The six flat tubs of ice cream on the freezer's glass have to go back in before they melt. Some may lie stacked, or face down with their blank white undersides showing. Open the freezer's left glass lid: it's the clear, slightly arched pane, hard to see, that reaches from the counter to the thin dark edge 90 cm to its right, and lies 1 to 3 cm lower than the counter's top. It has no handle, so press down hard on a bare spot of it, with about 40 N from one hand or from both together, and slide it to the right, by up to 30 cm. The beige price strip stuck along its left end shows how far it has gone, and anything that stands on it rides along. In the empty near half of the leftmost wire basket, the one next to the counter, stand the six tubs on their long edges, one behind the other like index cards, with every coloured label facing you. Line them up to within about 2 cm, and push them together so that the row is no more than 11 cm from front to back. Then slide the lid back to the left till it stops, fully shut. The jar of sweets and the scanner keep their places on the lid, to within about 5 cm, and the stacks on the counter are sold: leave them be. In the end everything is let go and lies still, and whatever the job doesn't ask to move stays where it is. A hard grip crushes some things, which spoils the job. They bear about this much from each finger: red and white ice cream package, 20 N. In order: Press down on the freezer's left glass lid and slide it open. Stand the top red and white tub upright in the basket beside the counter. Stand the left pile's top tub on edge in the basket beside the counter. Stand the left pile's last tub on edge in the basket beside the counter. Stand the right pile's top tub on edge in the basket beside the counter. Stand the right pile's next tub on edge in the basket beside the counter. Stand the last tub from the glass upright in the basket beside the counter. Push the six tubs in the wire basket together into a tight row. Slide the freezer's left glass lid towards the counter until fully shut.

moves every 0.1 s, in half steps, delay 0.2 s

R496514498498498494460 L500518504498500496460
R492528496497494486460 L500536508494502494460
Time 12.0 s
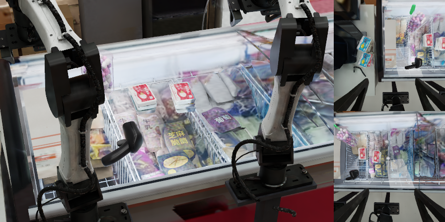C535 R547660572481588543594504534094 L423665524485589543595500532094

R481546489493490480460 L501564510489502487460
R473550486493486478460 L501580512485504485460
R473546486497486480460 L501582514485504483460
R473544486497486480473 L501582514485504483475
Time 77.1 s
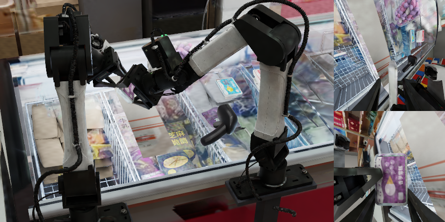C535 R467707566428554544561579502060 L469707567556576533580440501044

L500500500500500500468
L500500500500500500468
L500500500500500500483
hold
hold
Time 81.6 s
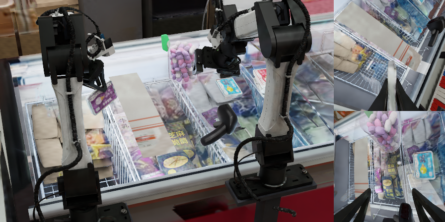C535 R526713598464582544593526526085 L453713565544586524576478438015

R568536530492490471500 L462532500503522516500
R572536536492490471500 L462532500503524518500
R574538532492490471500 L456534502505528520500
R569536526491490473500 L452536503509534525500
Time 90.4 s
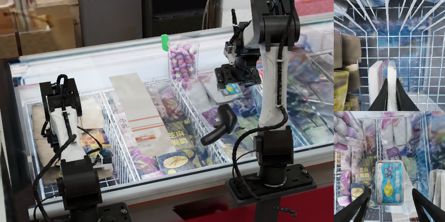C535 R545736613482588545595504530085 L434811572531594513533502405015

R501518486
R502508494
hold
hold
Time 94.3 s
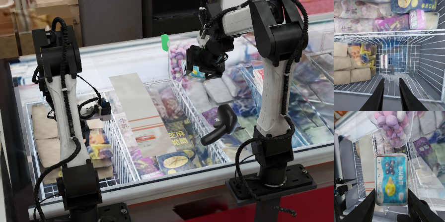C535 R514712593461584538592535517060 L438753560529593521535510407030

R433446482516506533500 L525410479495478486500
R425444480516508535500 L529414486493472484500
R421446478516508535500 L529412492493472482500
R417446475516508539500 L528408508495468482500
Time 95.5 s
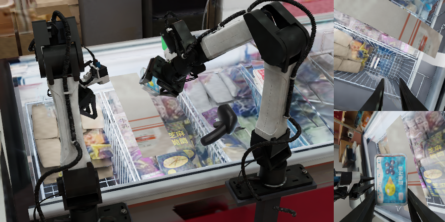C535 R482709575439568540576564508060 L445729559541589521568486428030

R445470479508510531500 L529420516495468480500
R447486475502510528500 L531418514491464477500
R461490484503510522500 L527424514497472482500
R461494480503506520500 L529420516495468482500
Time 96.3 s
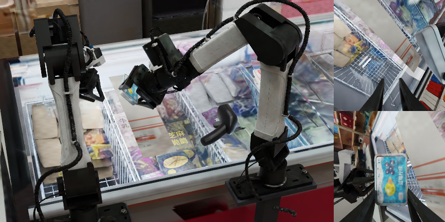C535 R469710565431560540565576500060 L451718562548585522583464457030

R495478510511504511500 L533406520491458475500
R497480510511504511500 L529416516495466480500
R497480510511504511500 L525422513497470482500
R496480508510502509500 L523426511499474486500
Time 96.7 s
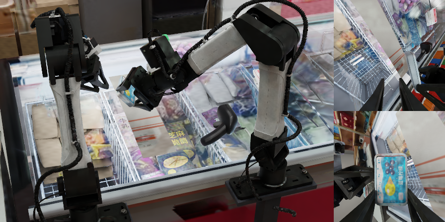C535 R468710565430559540564577499060 L455711565553581525585452479030

R494476508508502508500 L521426511501476488500
R492476506508500508500 L521426511503480490500
R496482502504500504500 L518430509506486492500
R498488498 L518430509506486492500
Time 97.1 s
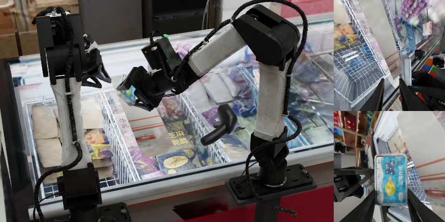C535 R468709566429556543562578501060 L458708566554580526583445494030

R500492496 L518432509507484490500
R500492496 L520432509507484490500
R500494498 L518436507510490495500
R502494498 L516438507512494497500
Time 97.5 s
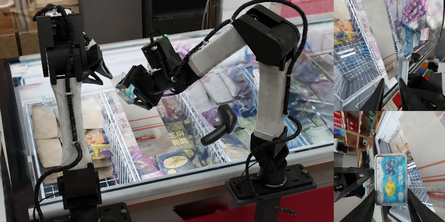C535 R467708566429555544561579501060 L459705567555579527581442504030

L512440507516498499500
L512442507516500499500
L512444507518500501500
R502506498 L512444507518500501500
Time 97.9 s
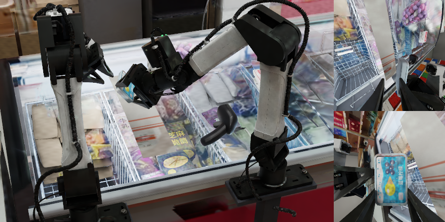C535 R467707566428554544561580502060 L460705567556579527580440509030

R502506498 L510448507516502501500
R500504498 L506466504512502501500
R500504500 L502488506
L500506502
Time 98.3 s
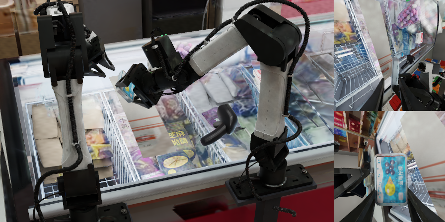C535 R467707566428554544561579502060 L461698567556577531580440505030

L498508502
L498508502
L500508502
L500508500
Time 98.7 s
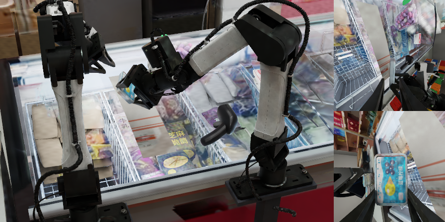C535 R468707566429555544561579501060 L461697567556576533580440504030

L498508500
L500508500
L500508500
L500508500
L500508498
L500508498
L500508498
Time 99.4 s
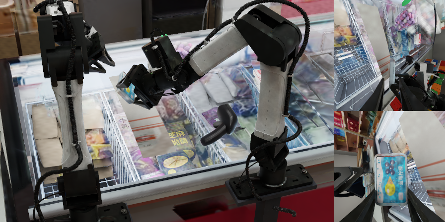C535 R468707566429555544561579501060 L461697568555576533580440504030

L500506498
L500504500
hold
hold
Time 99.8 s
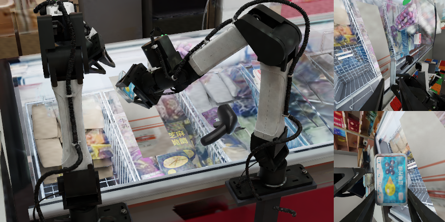C535 R467707566428554544561579502060 L461697568556576533580440504030

hold
L506510500500500500514
L514518501500502500514
L522526499502504500508
L526526499
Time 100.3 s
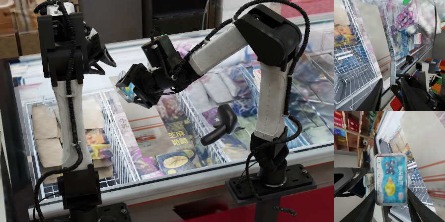C535 R467707566428554544561579502060 L462698567556576532580440504040

L516516503
L514508505506500500500
L510502509506498500500
L510506505
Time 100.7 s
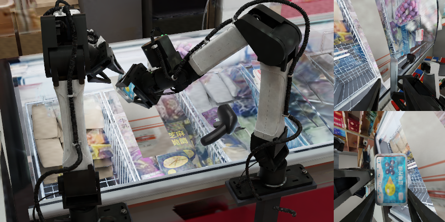C535 R467707566428554544561579502060 L466703566557577530580440501044

L510500505504498498500
L508500504
L508500504
L512500503504498498500
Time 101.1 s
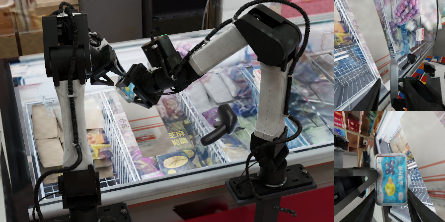C535 R467707566428554544561579502060 L468705567557576530580440500044

L512498501
L508494502
L502488504
L500486502
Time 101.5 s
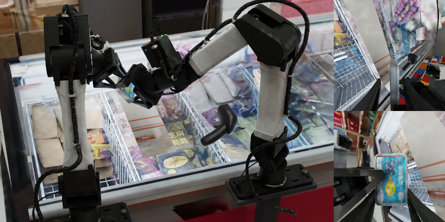C535 R467707566429555544561579502060 L469708567558576530580440498044

L500486500
L500486500
L500486500
L500486500
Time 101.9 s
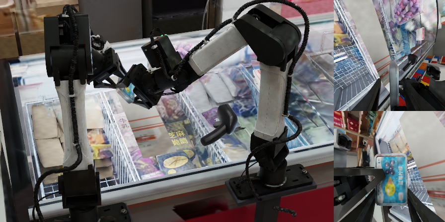C535 R467707566429555544561579501060 L469708567558576531580440498044

L500486500
L500486500
L500490500
L500496500
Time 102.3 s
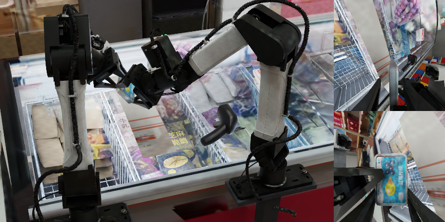C535 R467707566429555544561579502060 L470707567558575531580439499044

hold
hold
hold
L500502500500502500469
L500502500500502500469
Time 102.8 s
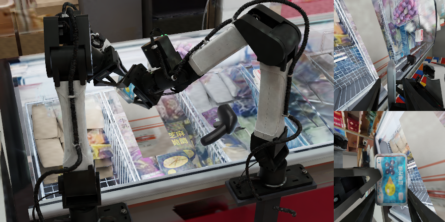C535 R467707566429555544561579502060 L470706567557575532580440499044

L500502500500502500483
hold
hold
hold
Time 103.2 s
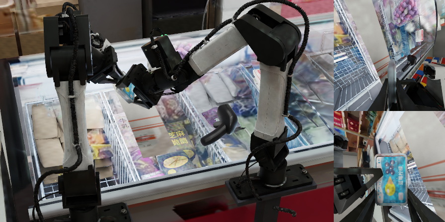C535 R467707566429555544561579502060 L469706567557575532580440499015

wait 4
R500500500502500502526
R500500500502500502526
R500500500500500502515
L500504498
L500504498
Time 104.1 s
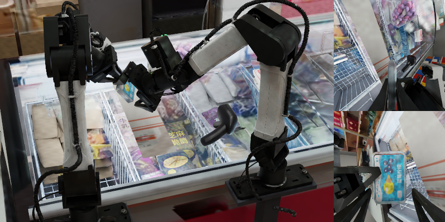C535 R467708566429555544562579501084 L469706568558575533580440497015

L500504498
R519498485498498498500 L500504498
R540498470494498492500 L500504498
R566494460491494487500 L497508490496502504500
R589490455489492483500 L491512489498508508500
R586502459487492481500 L488512491500508508500
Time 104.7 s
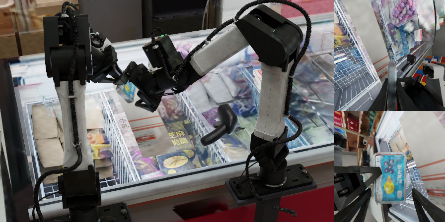C535 R469706565428554543561579502084 L470706567558575532579439498015

R597526479485492473500 L480514495505514512500
R605548492484490465500 L472516494509520517500
R608558498484490463500 L468516498511522519500
R606556500486488463500 L464518498515524523500
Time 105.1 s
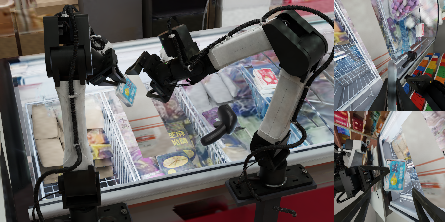C535 R478698564427553543561579505084 L470707564559576527580441493015

R602550498488486465500 L456520498515524525500
R602546502488486465500 L452522497515526525500
R575538490487488473500 L458518502511518521500
R571528492489486473500 L458520502513518521500
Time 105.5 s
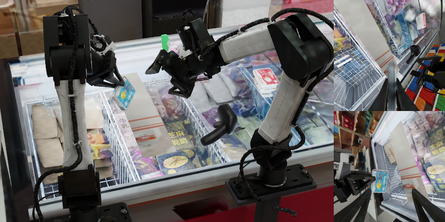C535 R492702571434562542570571505084 L468708563558578524582446479015

R572518498491486475500 L458520500513520523500
R587514515493490474500 L454520499515522525500
R568514504493490478500 L458518502511516521500
R564518500491488477500 L458520500511518523500
